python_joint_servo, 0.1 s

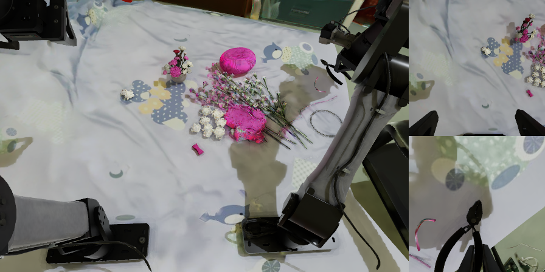R joints -32 140 126 -63 -11 -79, 463 -454 54, 28 6 -96, 71 -68 17, 11. L joints 13 77 98 -85 7 10, 272 243 305, 44 -2 -90, 1 -100 3, 92. Camera -80 -2 562, 52 -4 -85, -5 -100 2
right.servo_j([-0.564, 2.441, 2.199, -1.104, -0.189, -1.377])
right.gripper.move(0.011)
left.servo_j([0.222, 1.337, 1.704, -1.481, 0.126, 0.175])
left.gripper.move(0.092)

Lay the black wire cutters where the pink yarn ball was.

right.servo_j([-0.558, 2.498, 2.168, -1.067, -0.213, -1.376])
right.gripper.move(0.004)
